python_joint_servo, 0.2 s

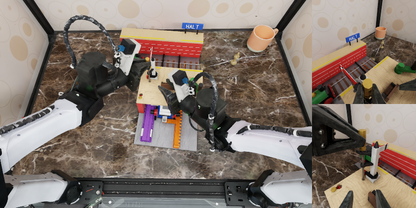R joints 44 89 32 47 2 -1, 319 -10 172, 73 65 -19, 67 -74 1, 33. L joints -26 83 45 23 19 6, 372 56 221, 66 -71 -25, -73 -68 -1, 12. Camera -3 5 702, 43 3 -90, 1 -100 -3
right.servo_j([0.776, 1.546, 0.554, 0.821, 0.029, -0.013])
right.gripper.move(0.033)
left.servo_j([-0.462, 1.450, 0.788, 0.397, 0.340, 0.098])
left.gripper.move(0.012)

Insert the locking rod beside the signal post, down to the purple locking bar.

right.gripper.move(0.034)
left.servo_j([-0.463, 1.465, 0.775, 0.425, 0.344, 0.095])
left.gripper.move(0.000)
